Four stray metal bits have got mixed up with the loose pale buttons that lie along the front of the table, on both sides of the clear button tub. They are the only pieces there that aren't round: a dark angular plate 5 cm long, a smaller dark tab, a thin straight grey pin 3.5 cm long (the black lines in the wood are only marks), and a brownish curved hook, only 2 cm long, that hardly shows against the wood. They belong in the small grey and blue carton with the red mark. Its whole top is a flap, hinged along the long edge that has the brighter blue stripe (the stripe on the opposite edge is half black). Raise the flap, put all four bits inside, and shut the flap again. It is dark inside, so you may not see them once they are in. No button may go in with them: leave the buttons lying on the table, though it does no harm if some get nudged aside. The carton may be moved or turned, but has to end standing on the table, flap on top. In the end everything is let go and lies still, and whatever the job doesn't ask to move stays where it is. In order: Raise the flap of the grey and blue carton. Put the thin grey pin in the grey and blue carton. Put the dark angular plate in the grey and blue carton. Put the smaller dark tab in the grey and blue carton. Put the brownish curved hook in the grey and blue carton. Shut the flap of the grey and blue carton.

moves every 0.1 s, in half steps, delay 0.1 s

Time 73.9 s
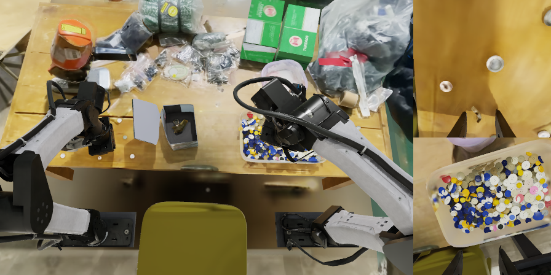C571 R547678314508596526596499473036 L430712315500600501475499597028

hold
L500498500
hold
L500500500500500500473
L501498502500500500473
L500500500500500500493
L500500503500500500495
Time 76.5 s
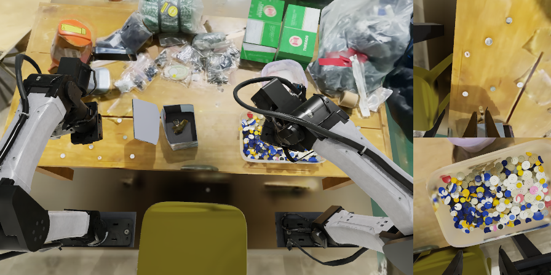C571 R547678314508596526596499473036 L430684314500600498482502598006

L550404518513548502495
L587446527511572506495
L610480534509588511495
L627510535506600516495
L629518538507602517495
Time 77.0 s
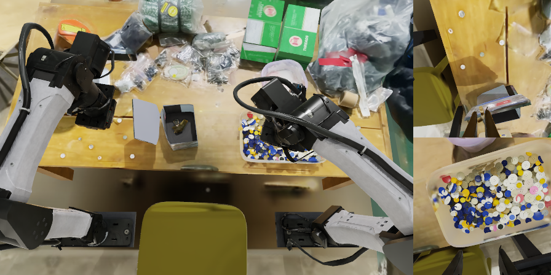C571 R547678314508596526596499473036 L445669319500600506520494598006

L633518546511604519495
L631518547511606522495
L622522545513604524495
L612526543513602524495
L574554531511586522495
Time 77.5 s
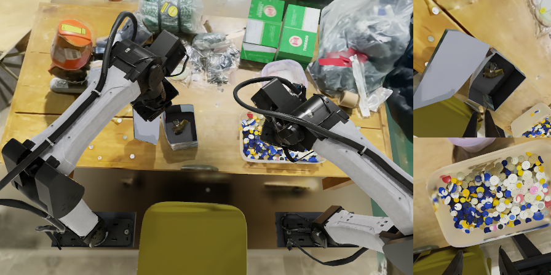C571 R547678314508596526596499473036 L474673328498599512577494564006

L544580520510572521495
L510580502504550520495
L492574491500538521495
L492548491499524517495
L494528490498516513495
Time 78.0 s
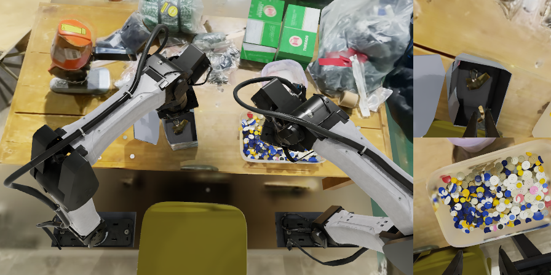C571 R547678314508596526596499473036 L482685333498598519594496533006

L495518491498512510495
L496518490499510508495
L498518491499508508495
L496518490499506508495
L498516491499506508495
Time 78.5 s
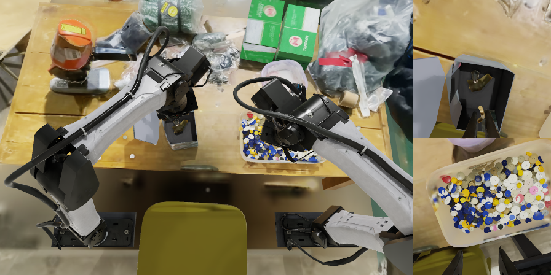C571 R547678314508596526596499473036 L482686333497598519596497529006

L498516491499506508495
L498516491499506508495
L498516491499506508495
L498516491499506508495
L496514493498504507495
L496510495
L497506500
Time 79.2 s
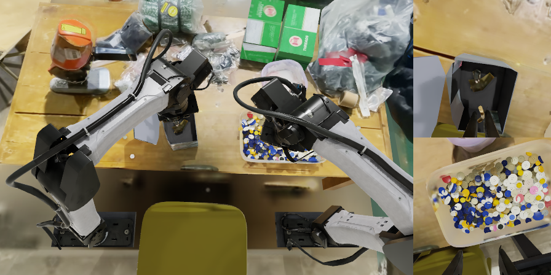C571 R547678314508596526596499473036 L482687332495598519596500528006

L499504498
L499504498
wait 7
L499512496
L498522494
L499544493
L500556494499502498495
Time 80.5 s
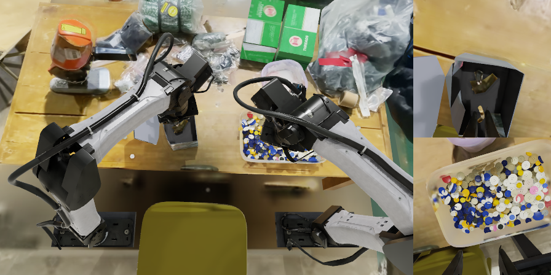C571 R547678314508596526596499473036 L481691331494598518596501527006

L498564494
L500566497
L500556497
L500544497
L502522499
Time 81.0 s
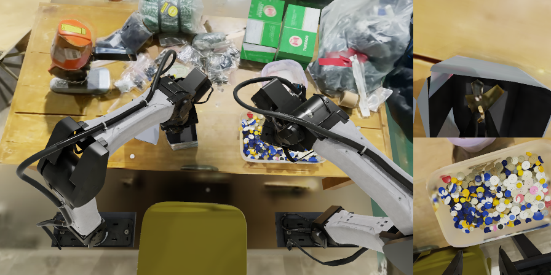C571 R547678314508596526596499473036 L481704331493598518596502526006

L503506500
L503500500500500497514
L504498502500500497510
L504498502500498497506
L504498502
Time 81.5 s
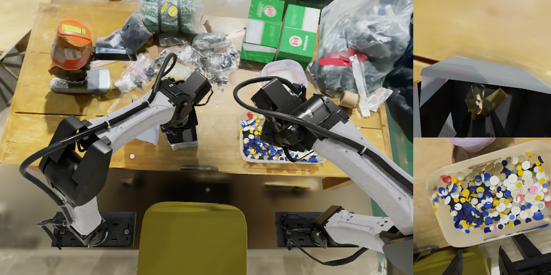C571 R547678314508596526596499473036 L481706330493598517597502526016

L504498502
L504498502
L504498502
L507484505
L508472509
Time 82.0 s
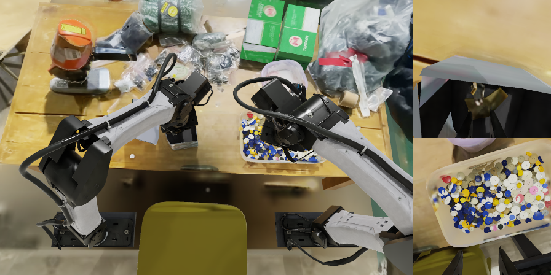C571 R547678314508596526596499473036 L481706330493598517597502526016

L509434511
L512400514502500493500
L509374513503500492500
L503360513505500488500
L463362500501500483500
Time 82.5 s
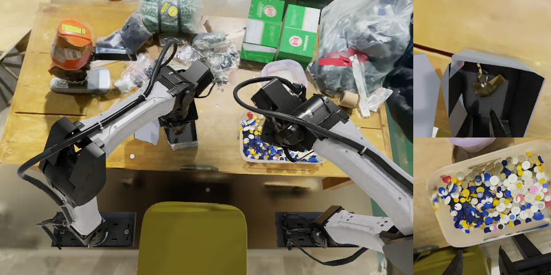C571 R547678314508596526596499473036 L480694330490599513596507526016

L419366489494498478500
L382376484489498475485
L376388486488500474485
L389436485490506479500
L400478489494508487500
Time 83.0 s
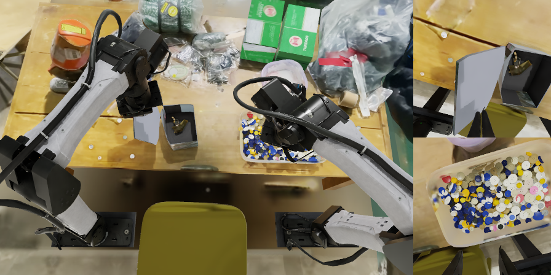C571 R547678314508596526596499473036 L456673327496600500595503531000

L432528485498510491500
L457562484499510493500
L496554490501508492500
L517534493502504493500
L545492503505502493500
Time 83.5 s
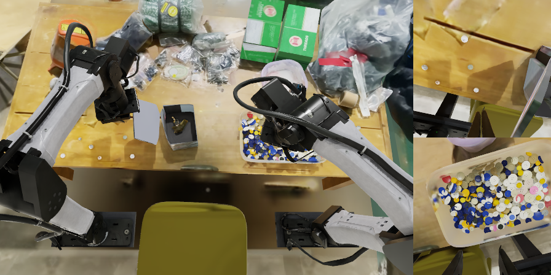C571 R547678314508596526596499473036 L447683325497600497596504527000

L565466504503500495500
L591450513503496495500
L605448520505494493500
L618468522503492492500
L622482521503490492500
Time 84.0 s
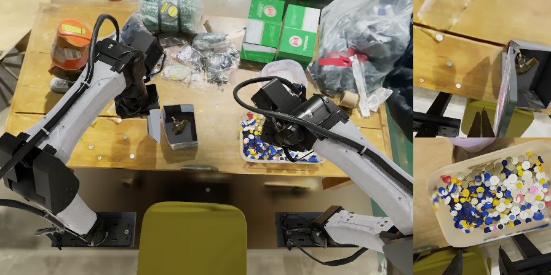C571 R547678314508596526596499473036 L464678327497600499598503522000

L619512518502488493500
L615534516500488494500
L593558512499488496500
L578572514502488493500
L549562508500488494500
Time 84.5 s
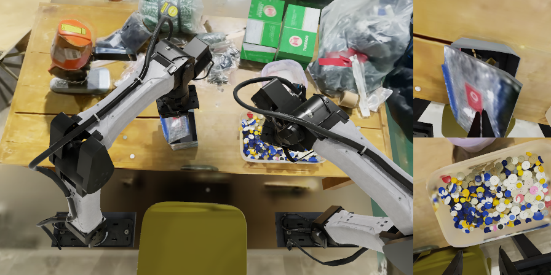C571 R547678314508596526596499473036 L484687330497600499597503523000

L524554497496490495500
L510544494495492497500
L508538493496494498500
L505524493496496498500
L505516493496496498500
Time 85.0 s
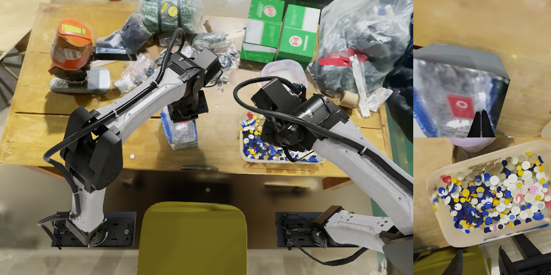C571 R547678314508596526596499473036 L489696331498600500597501525000

L505516493496496498500
L505516493496496498500
L505516493496496498500
L505516493496496498500
L505516493496496498500
L505516493496496498500
L503500495496496498500
L503486495496496498500
L505444490504496499540
L509400486513496499540
L522372473540496503540
L524356460563496506521
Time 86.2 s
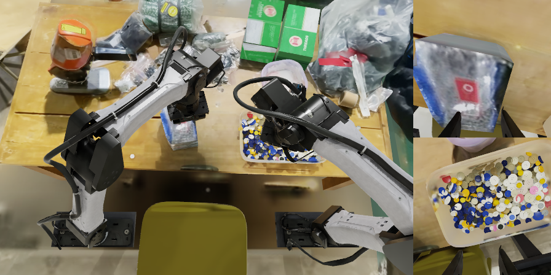C571 R547678314508596526596499473036 L489691328495600500597505525045

L514370461562494504510
L498400473551490503500
L483446496531486505500
L478474506518488505500
L481480506510490502500
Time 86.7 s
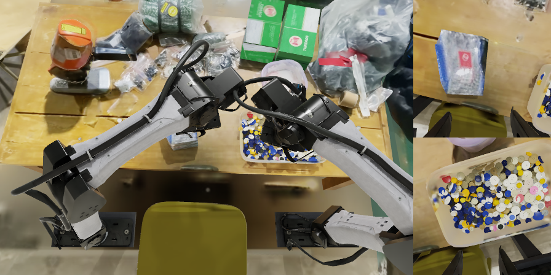C571 R547678314508596526596499473036 L494674321492596528597501524060

L486480502507494499500
L490480501506496498500
L490480498506496498500
L490480498504496499500
L490480498503496497500
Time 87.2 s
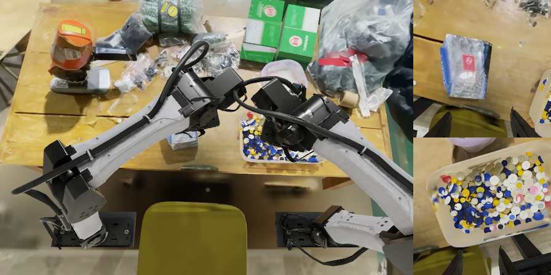C571 R547678314508596526596499473036 L493674322490595530597503525060

L493480498505496496500
L494480500505496496500
L493480498505496496500
L493480498505496496500
L493480498505496496500
L492480497505496496500
L492480497505496496500
L493480498
L493480498
L493480498
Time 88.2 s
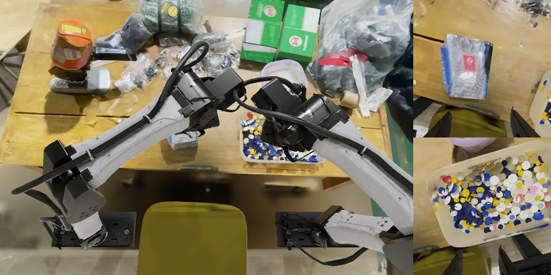C571 R547678314508596526596499473036 L493674322489595530596503526060

L493480498
L493480498
L493480498
L494482500
L497490500
L497496500
L497496500
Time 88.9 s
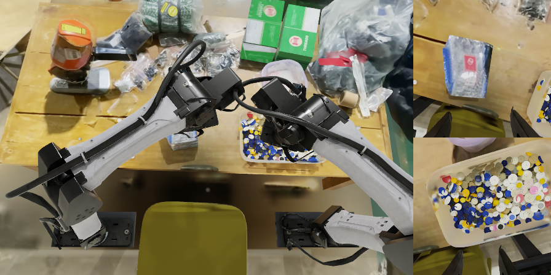C571 R547678314508596526596499473036 L492672322491594532596500527060

L497496500
L497496500
L497496500
L497496500
L497496500
L497496500
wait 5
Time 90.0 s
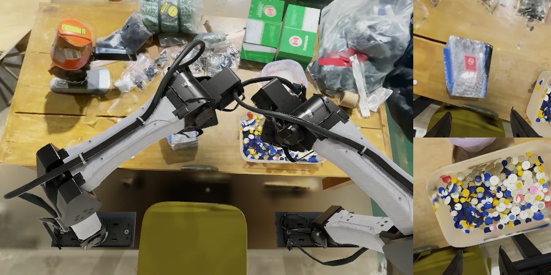C571 R547678314508596526596499473036 L492671322491594532596500527060

done
